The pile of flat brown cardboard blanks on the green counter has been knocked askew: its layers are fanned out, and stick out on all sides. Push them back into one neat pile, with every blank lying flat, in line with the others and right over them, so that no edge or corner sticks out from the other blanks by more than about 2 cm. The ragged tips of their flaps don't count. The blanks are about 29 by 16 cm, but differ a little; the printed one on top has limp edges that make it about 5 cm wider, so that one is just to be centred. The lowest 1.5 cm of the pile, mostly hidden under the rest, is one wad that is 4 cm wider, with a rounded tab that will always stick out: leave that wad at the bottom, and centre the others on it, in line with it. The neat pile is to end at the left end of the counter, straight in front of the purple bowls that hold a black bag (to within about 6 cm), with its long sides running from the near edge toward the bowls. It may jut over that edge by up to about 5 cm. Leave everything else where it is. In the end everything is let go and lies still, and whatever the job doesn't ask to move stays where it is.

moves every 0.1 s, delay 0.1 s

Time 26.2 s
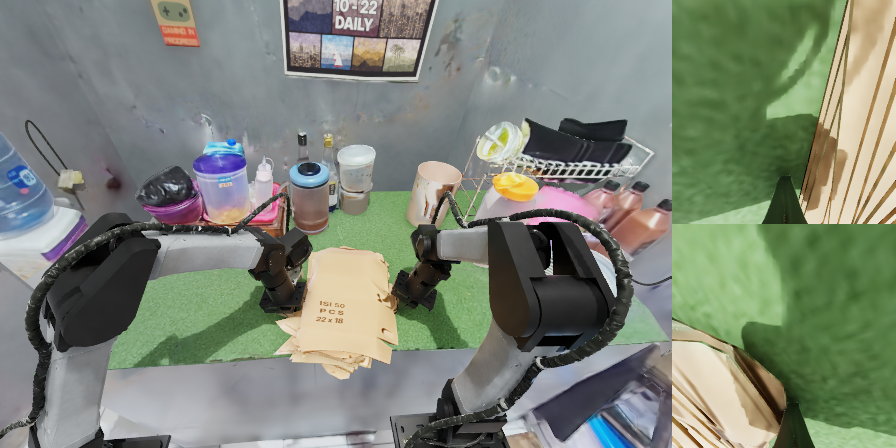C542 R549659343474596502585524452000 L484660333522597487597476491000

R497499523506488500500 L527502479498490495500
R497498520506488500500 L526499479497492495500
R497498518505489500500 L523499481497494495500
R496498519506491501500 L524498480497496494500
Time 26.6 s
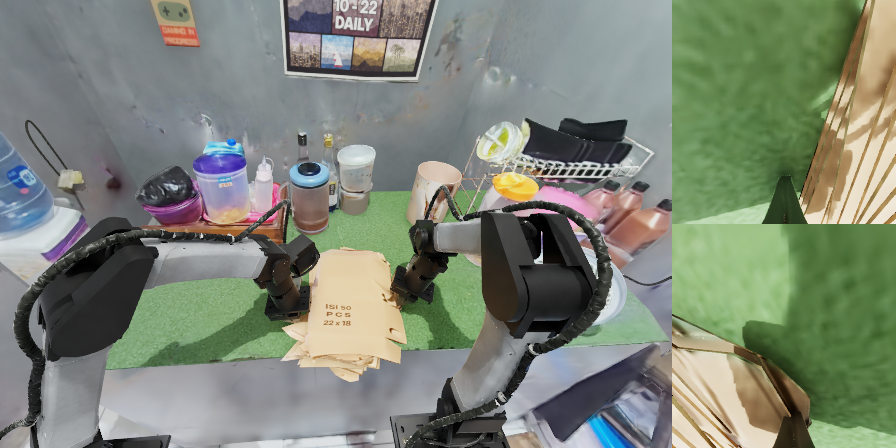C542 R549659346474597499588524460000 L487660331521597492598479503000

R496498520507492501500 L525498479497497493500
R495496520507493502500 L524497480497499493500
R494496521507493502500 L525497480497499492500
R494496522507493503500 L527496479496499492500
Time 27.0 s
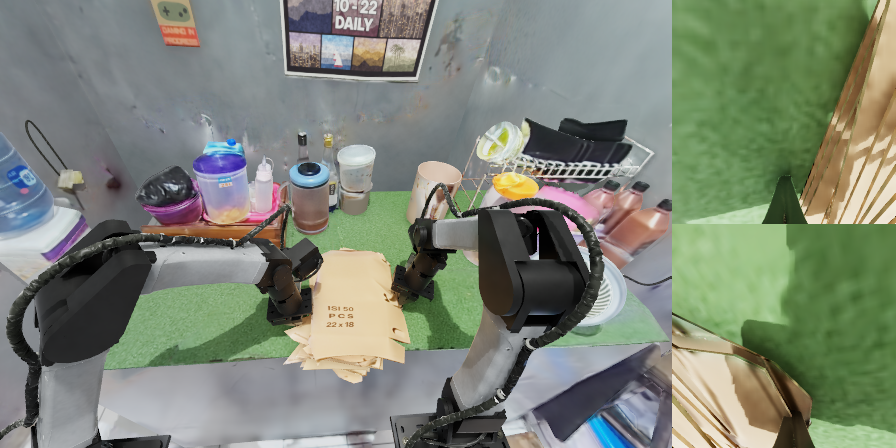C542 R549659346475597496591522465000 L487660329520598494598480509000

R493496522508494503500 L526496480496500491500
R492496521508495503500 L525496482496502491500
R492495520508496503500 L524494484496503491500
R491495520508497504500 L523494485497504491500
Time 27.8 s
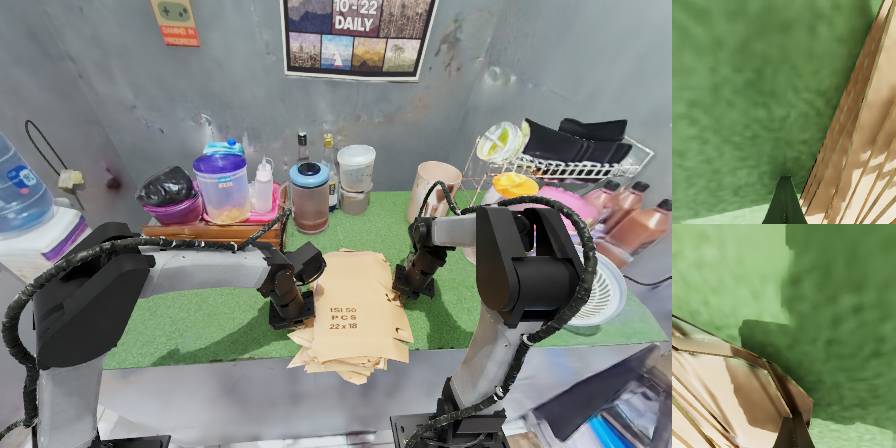C542 R550659347476597495592521468000 L489660327520598495597481513000

R499500502 L502499499
R499500502 L502499499
L502499499
L502500499
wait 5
R508492499 L491492501
R516485497 L482485503
R517482499501501500500 L475482507502501499500
R516480501 L471478512504501499500
R511480510505499497500 L474478528507504499500
R508482518508498495500 L480480540510508499500
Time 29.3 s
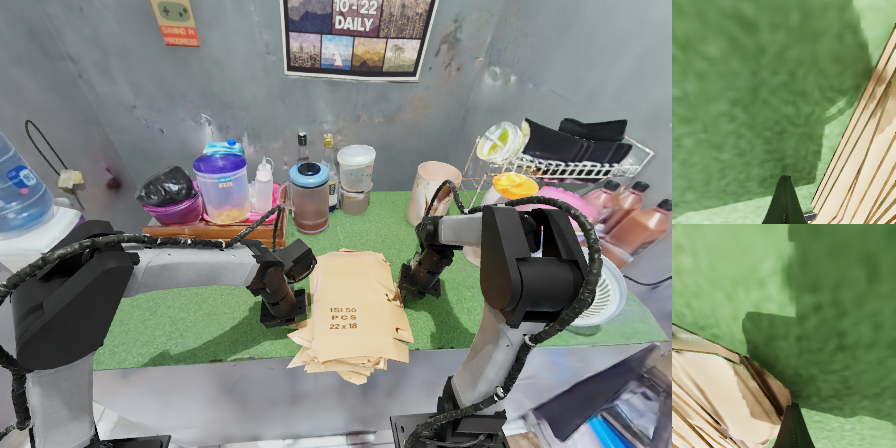C542 R553657347475597494591521466000 L483658328521598496597480512000

R509485520509498494500 L485484543511511499500
R510487523510499493500 L491485548511512499500
R511488525510499492500 L495489551511512501500
R510489527511500492500 L496494554511512502500
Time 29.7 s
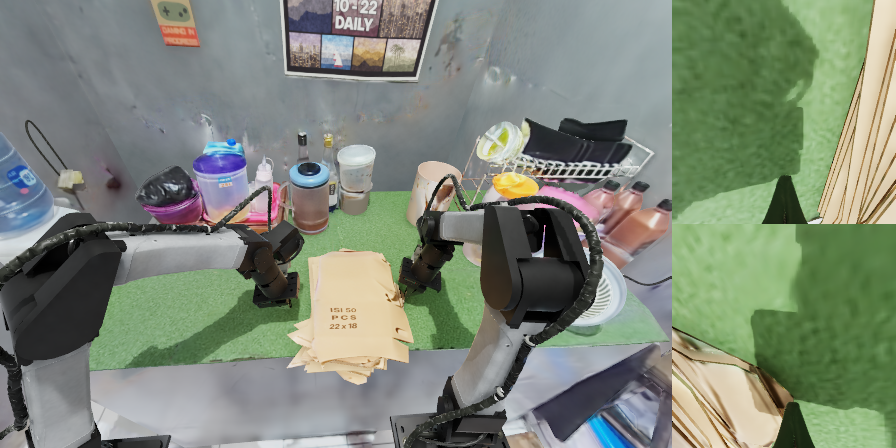C542 R555655351478598500592521467000 L480654340524597502597476502000

R509490521508500493500 L493496538508509503500
R506493517506500495500 L494497537505506504500
R505494514504500496500 L497496541503504504500
R504495513503500496500 L499496542503502504500
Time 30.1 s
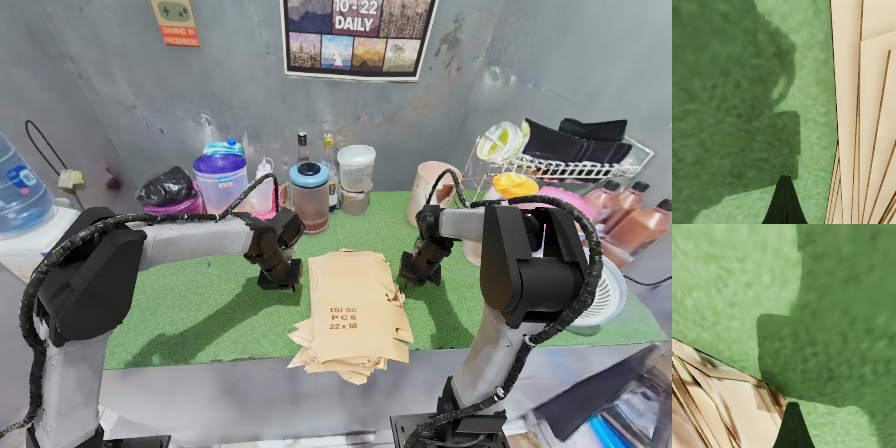C542 R555654356481598506593519468000 L481654351524597506597476492000

R500496512502501496500 L496499539503501505500
R498497510501501497500 L493501530501500506500
R497497509501501497500 L494501528501500506500
R498497508501501497500 L493501525500499506500
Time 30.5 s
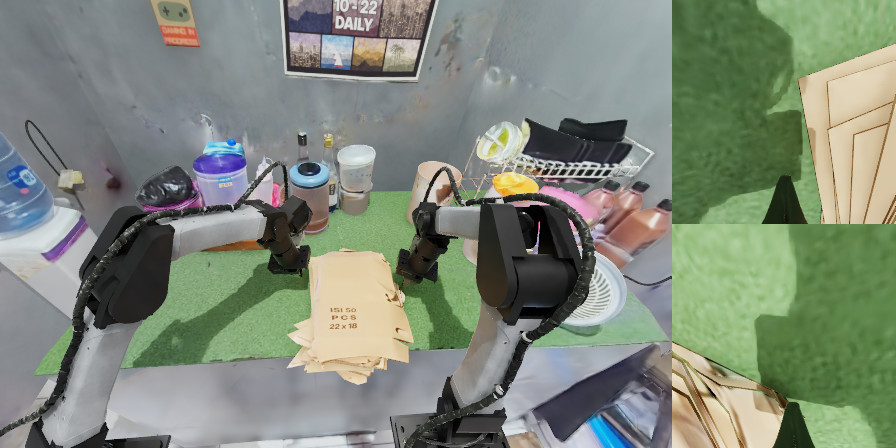C542 R554654358482598506593519468000 L485655362523597508597478490000

R501497507502501497500 L489499517500499506500
R500497507502501497500 L490500514500499505500
R501497507502502497500 L491500512500499505500
R500497507501501497500 L494501514501499504500
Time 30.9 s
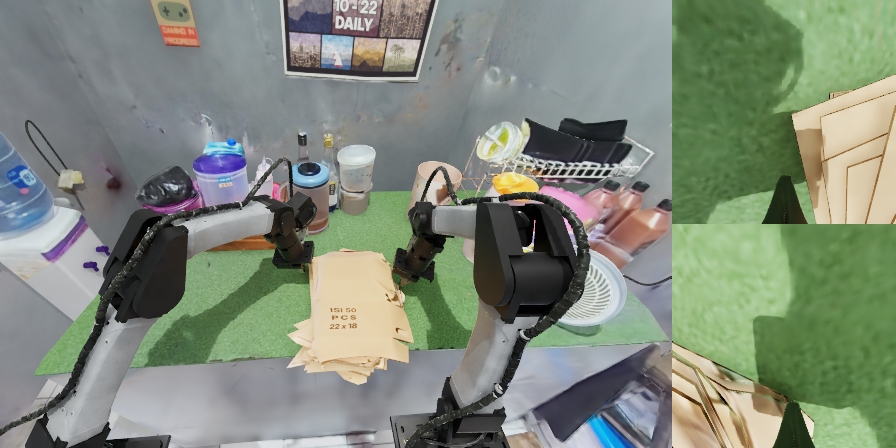C542 R552654359482598507593519467000 L486655366521597508597480489000

R501497507501501497500 L493501512501498504500
R503496507501501497500 L494501509501499503500
R504496505501500497500 L497500508501499503500
R504496504501500497500 L500499509501499503500
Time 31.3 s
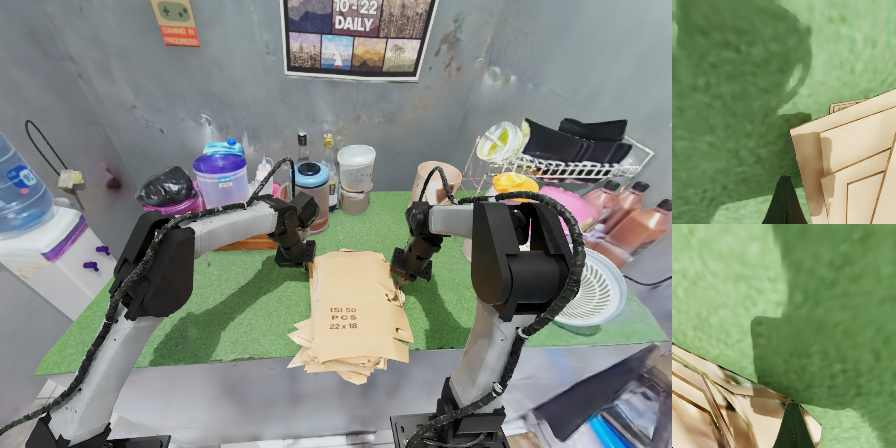C542 R551655360482598506592519466000 L487656368520598508598481490000

R504496504501500497500 L498499509501498502500
R505496504501500497500 L496499506501498502500
R504497503 L494499504501498503500
R503498501 L494499504501498503500
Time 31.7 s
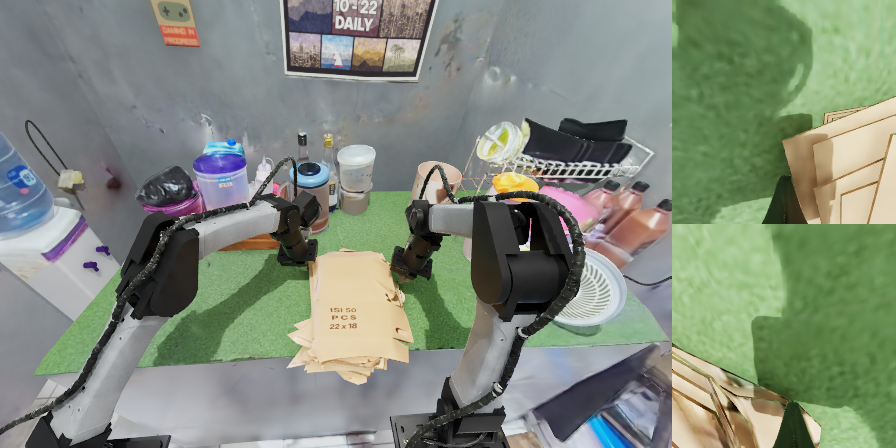C542 R552654361484598508592518466000 L488657369520598508598481489000

L494498504501498503500
L494499504
L494498505
L496498505
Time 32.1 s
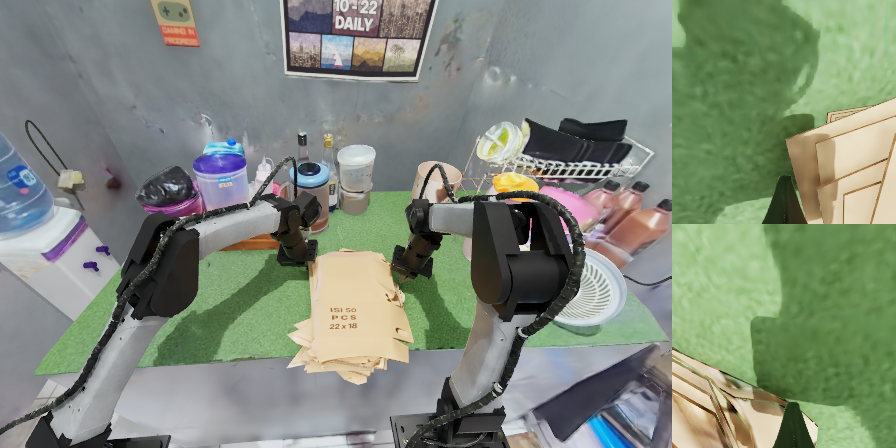C542 R552654361485599508593517466000 L487657369518598509598483490000

L497499503
L498500501
hold
hold
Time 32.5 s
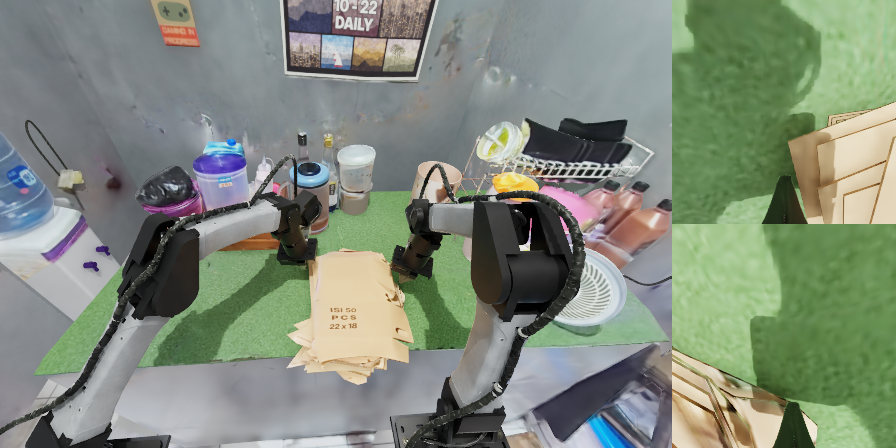C542 R552654361485599508593517466000 L487656370517598509598484490000

hold
L501501496
L501501492
L501502492
L500499494
R500500501501500501540 L503492499502500498540
R500500501501500500540 L504490500502501498540
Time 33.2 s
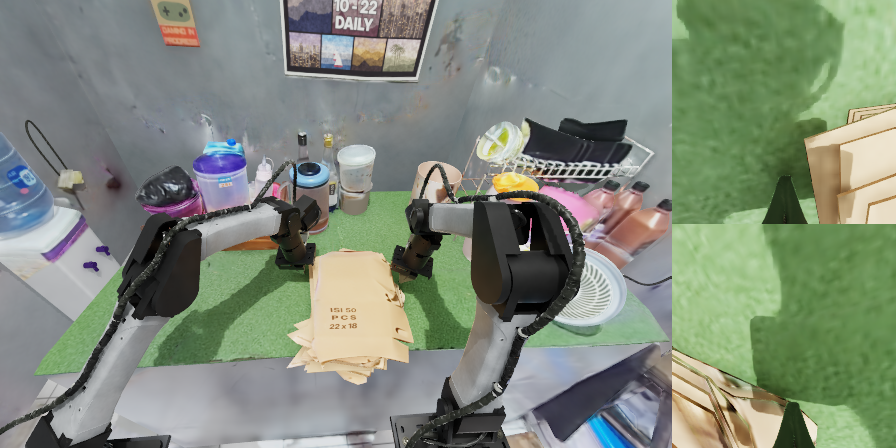C542 R552654361485599508593517466007 L486659368515599507599485492007

R500500501501500500540 L503490500502501498540
R499500500500500500540 L505490499502501497540
R499500499500500501540 L508490499502502496540
R498500500500500501528 L513491497502503494527
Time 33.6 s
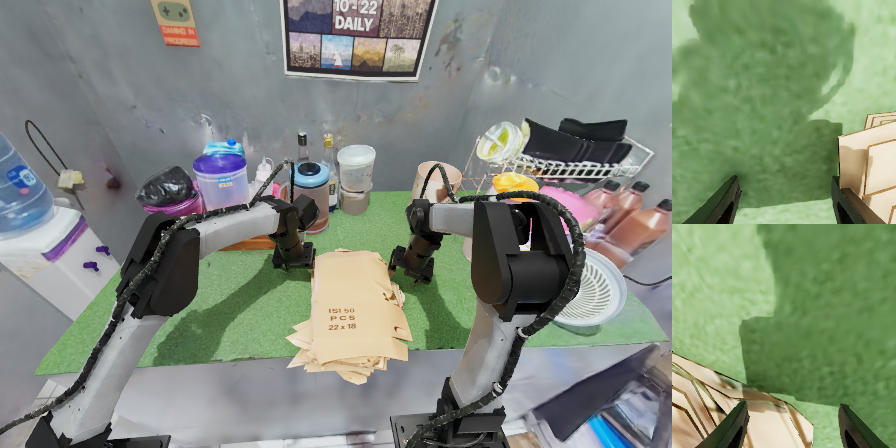C542 R553654361487599507593515466073 L482659369511599508599489494073

R497500500500500502512 L518492497502503493512
R497500500500500502505 L521491497502504492500
R497500500 L522491496501504492500
R497499500 L522491496501504492500
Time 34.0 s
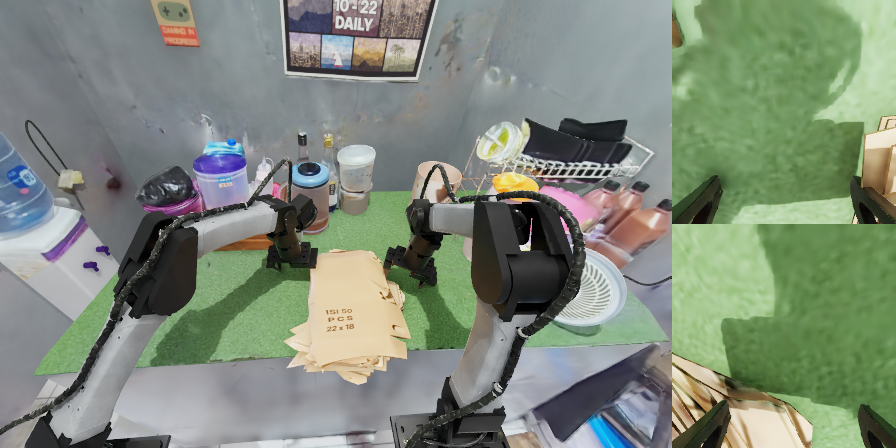C542 R553654361487599507593515466092 L481659369509599508599491495091

R497500500 L521491497501504492500
R496500501501499502500 L526491497501505491500
R496501501 L530491497501505490500
R495501502 L533490497501506489500
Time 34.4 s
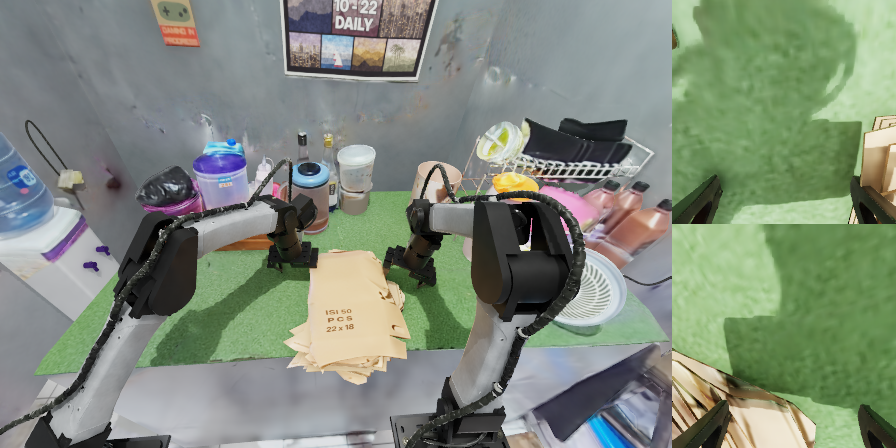C542 R553654361485599507593516466092 L481659369511599508599490495092

R496501502501499502500 L534490497501506488500
R496501502 L534490497501506488500
R495502502 L536490497501507488500
R495502502 L537490497501507488500
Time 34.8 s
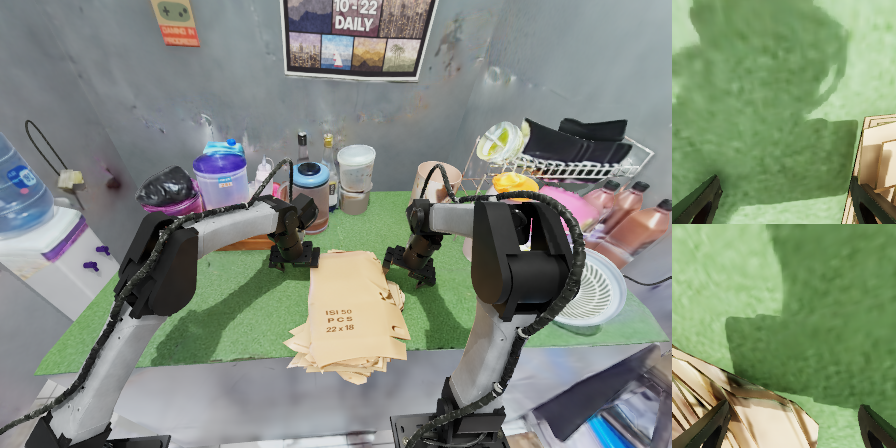C542 R552654361484598507592518466092 L483659369513599509599488494092

R494502502502499502500 L539490497501507487500
R494503502 L539490497501507487500
R495503502 L536492496500507488500
R495502502 L536492496500507488500
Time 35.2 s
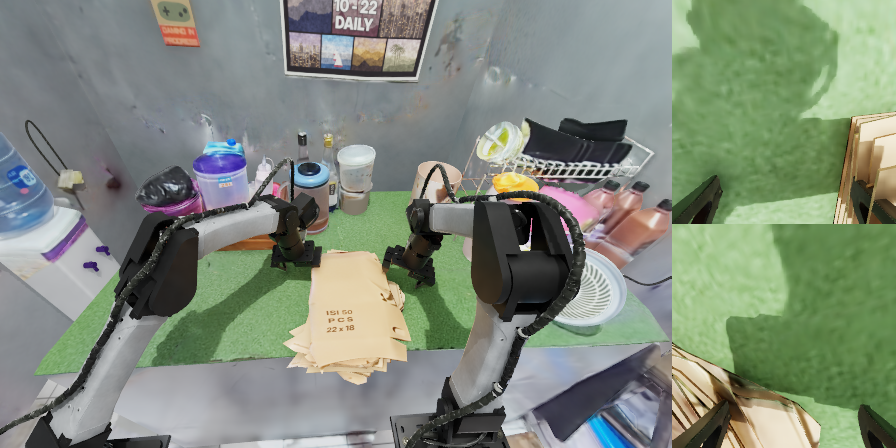C542 R552654361483598508592518466092 L484658370514599509599486493092

R495502502 L536492496500507488500
R495502502 L536492496500507488500
R495502502 L535492496500507488500
R495502502 L536492496500507488500
R495502502 L536492496500507488500
R495502502 L536492496500507488500
R507497499501499500460 L521487499500505491460
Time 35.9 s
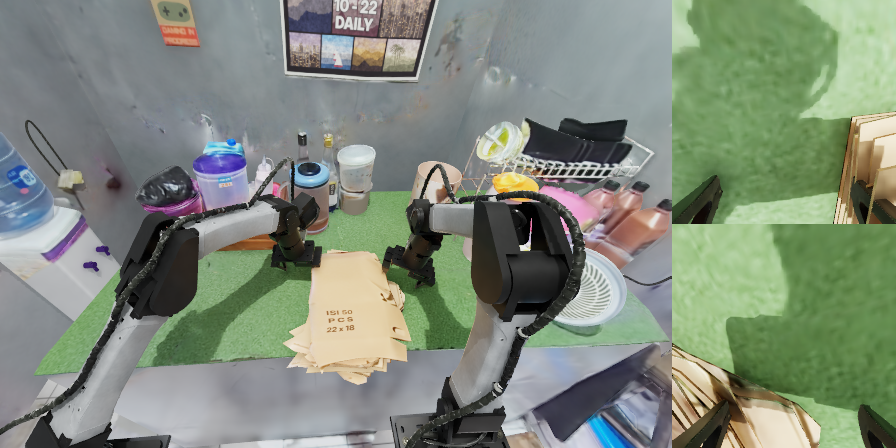C542 R552654361483598508592519466092 L484658370514599509599486493092

R518491496500499499460 L507482503500503494460
R526490493499500497473 L494482505500501499474
R530489489499500495468 L477485505499499503468
R528488487499500495471 L470486503499498505471
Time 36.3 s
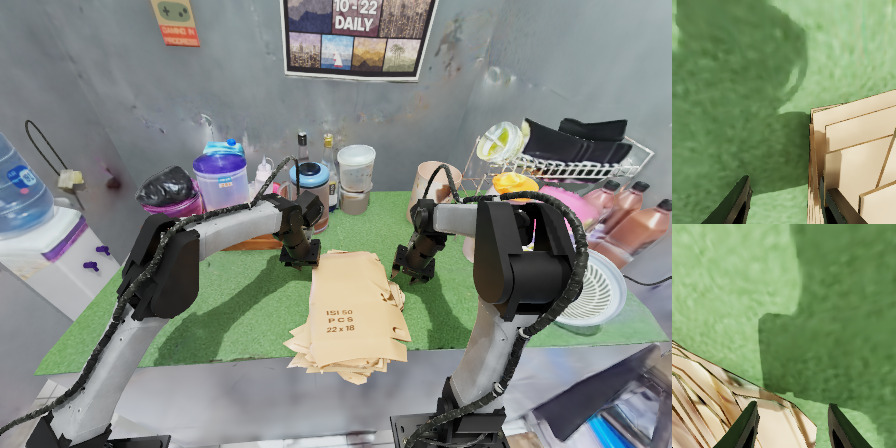C542 R554653361481598509592521466043 L490655369521597508597480489042

R519491473499499495474 L466488489497498506474
R513496459498499495487 L466489475496498506487
R508500451498499495493 L470490467495499505494
R506500453499499495500 L475490467496499504500
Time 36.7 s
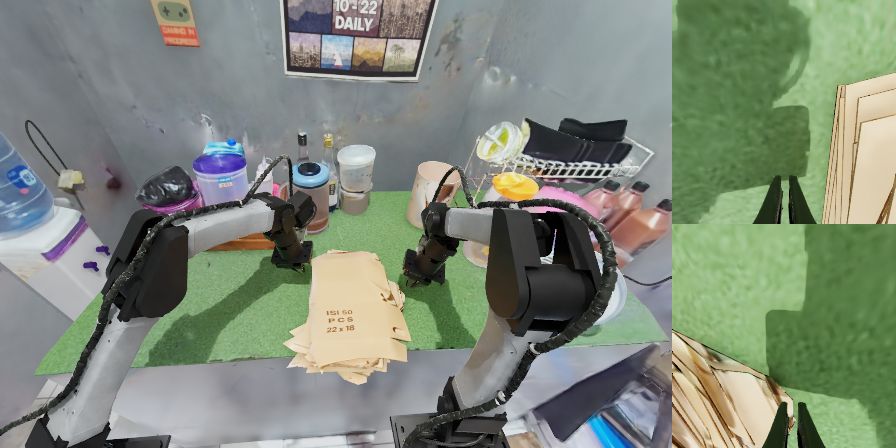C542 R557651354481598508592521466009 L484655363518598504598482490007

R505501455500500495500 L480492469496499503500
R504502457500500495500 L482494466496499503500
R502503457500500495492 L484494467496499503492
R500503457500499495492 L485495468497498503492
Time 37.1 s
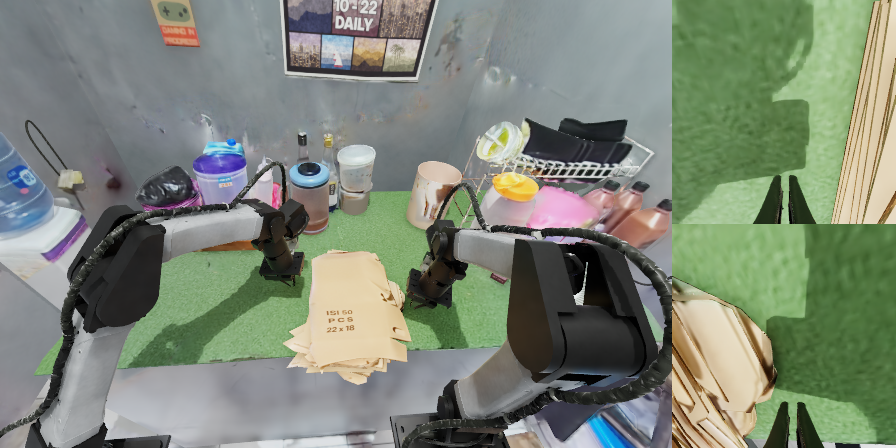C542 R556652339481598508592521467004 L479654352517599499598483490004

R499504457499499494500 L486494471497498503500
R497504457498498493500 L488497470498499504500
R494505456496498492500 L490499470498500504500
R494506455495497492500 L491501470498500505500
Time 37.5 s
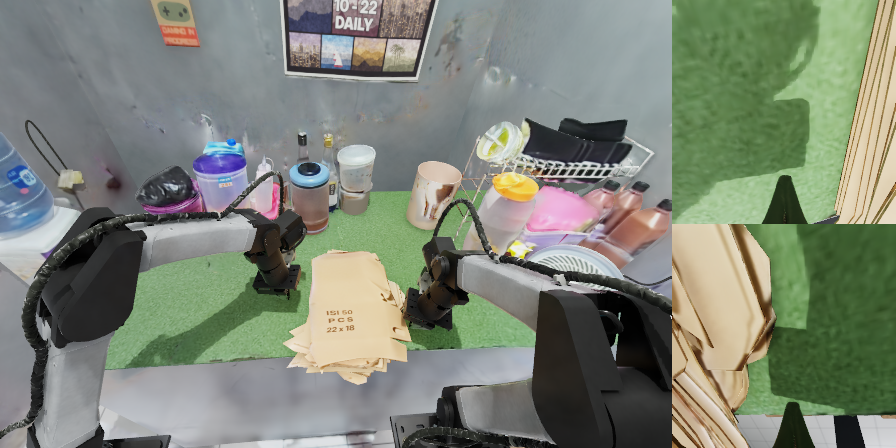C542 R552652326481598509593521471000 L478653341516599495598484488000

R494507459494498492500 L492502470498501505500
R496507466494500492500 L492502472499501506500
R498506473495501492500 L492502475500501506500
R504505481496503492500 L491500485500500505500
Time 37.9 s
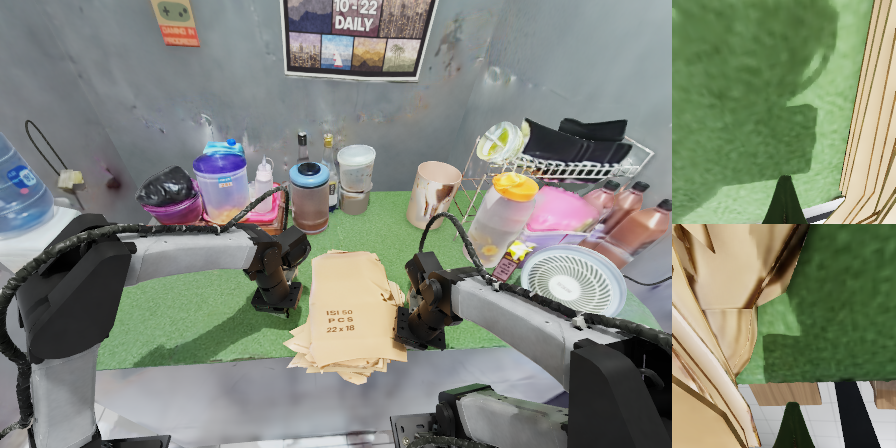C542 R545653316482598505596519477000 L479655330513599492598486484000

R503504487497504492500 L490499492501499505500
R501504492498504492500 L488499496501498505500
R499504493498503493500 L488499495501498505500
R501504496498504493500 L487499496501498505500
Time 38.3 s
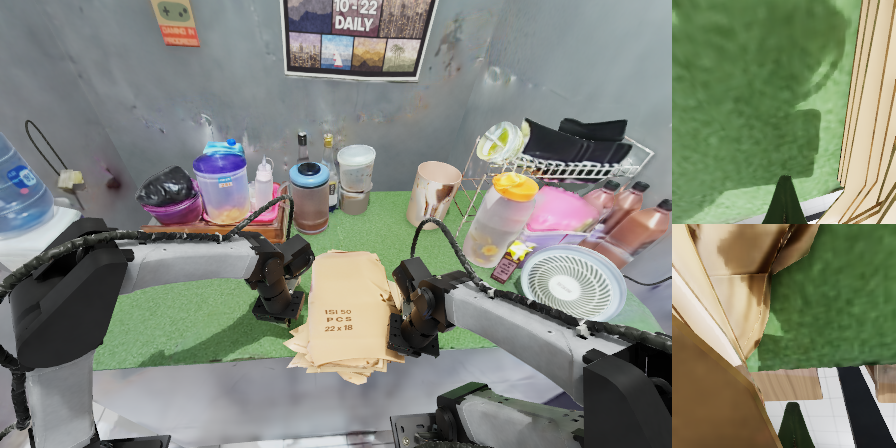C542 R541654312483598503596517478000 L480656326513599491597486482000

R505504497499504493500 L488498498501498505500
R504503500500503494500 L487497500501498505500
R503502502501503494500 L487497501501498505500
R502502502501503494500 L486497502501498505500
